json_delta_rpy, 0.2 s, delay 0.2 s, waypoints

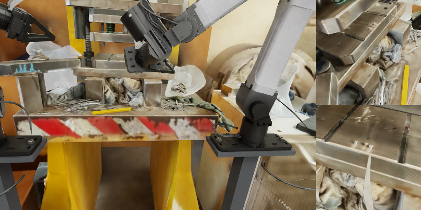R 205 -14 158, 89 24 -38, 29 -95 8, 5. L 175 221 232, 55 -75 -38, -83 -53 -16, 29. Camera -417 6 274, 92 -14 -37, -13 -99 6

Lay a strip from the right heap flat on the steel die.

{"right": {"position": {"x": 8.4, "y": 26.1, "z": 19.7}, "rotation": {"roll": 6.9, "pitch": -1.0, "yaw": -4.5}, "grip": 0.00}, "left": {"position": {"x": -0.7, "y": -0.3, "z": -0.4}, "rotation": {"roll": 0.1, "pitch": -0.1, "yaw": 0.1}}}
